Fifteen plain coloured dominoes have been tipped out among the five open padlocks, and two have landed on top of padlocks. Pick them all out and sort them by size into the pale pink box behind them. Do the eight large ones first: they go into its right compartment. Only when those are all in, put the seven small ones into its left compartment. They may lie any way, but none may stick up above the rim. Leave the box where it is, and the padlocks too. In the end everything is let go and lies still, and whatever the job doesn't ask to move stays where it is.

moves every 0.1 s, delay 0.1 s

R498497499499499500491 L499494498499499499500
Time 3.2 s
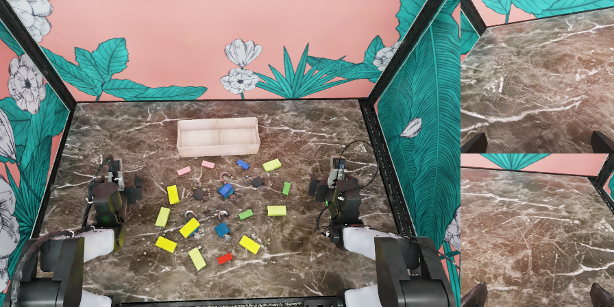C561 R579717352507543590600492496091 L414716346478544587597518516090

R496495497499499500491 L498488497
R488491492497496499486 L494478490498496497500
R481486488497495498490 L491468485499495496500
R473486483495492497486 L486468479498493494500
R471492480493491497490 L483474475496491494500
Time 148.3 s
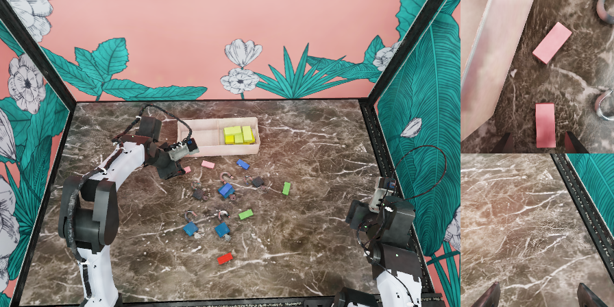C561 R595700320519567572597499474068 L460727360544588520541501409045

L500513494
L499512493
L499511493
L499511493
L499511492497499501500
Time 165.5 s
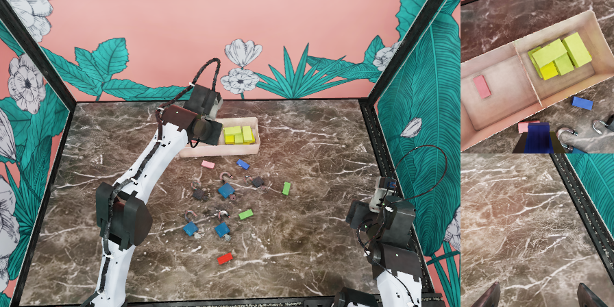C561 R595700320519567572597499474068 L486699378523587543595490469017

L486511531499490495490
L487515529499490495490
L488517527500490494490
L490521525500490494490
L491522526501491494490
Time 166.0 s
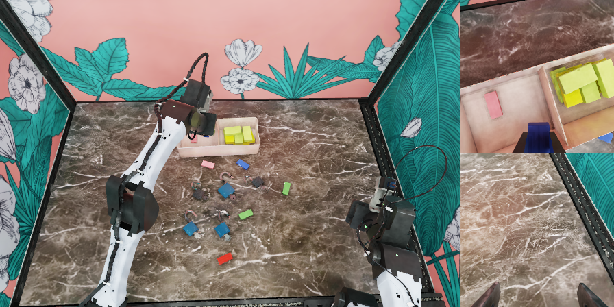C561 R595700320519567572597499474068 L481707387521587544597486480017

L495524523501492495490
L497523517501494496490
L497520512501495497490
L497515511501496497490
L498516509501496497490
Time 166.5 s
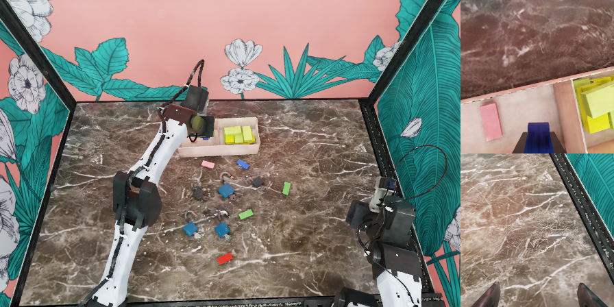C561 R595700320519567572597499474068 L480718392520588544598483489017

L498518507501497498490
L498516506
L499513506
L500509507
L500510506
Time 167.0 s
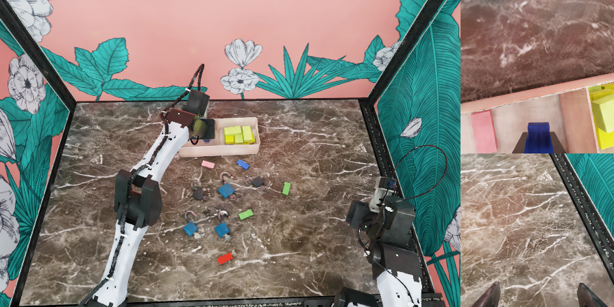C561 R595700320519567572597499474068 L480722393520587544598482491017

L500513504
L500513503
L499511502
L498508503
L498506502
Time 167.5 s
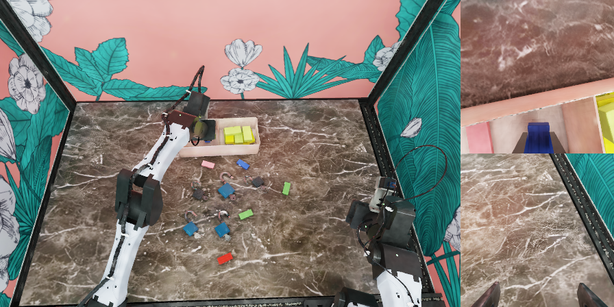C561 R595700320519567572597499474068 L480725394521587545598481492017

L498505502
L498505502
L498505502
L499504501
L499504501
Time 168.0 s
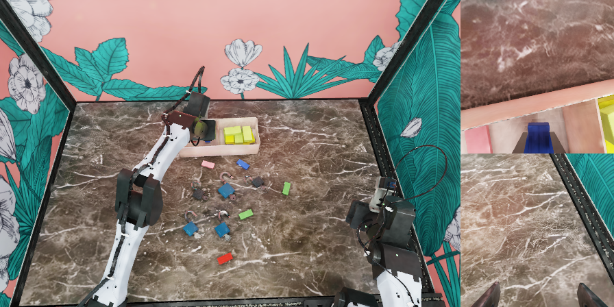C561 R595700320519567572597499474068 L481726394521587545598481491017

L499502501
hold
hold
hold
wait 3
L499499500500500500514
